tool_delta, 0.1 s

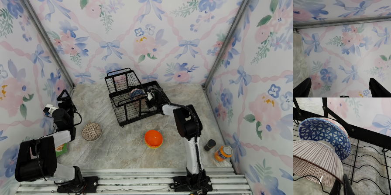R 15 818 669, -51 51 69, 75 -12 65, 5. L -458 647 535, -31 -9 95, 12 -99 -6, 93. Camera 895, 1 77 64, 100 -2 0

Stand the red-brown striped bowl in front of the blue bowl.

R495496499501496500495 L500500500500500500500
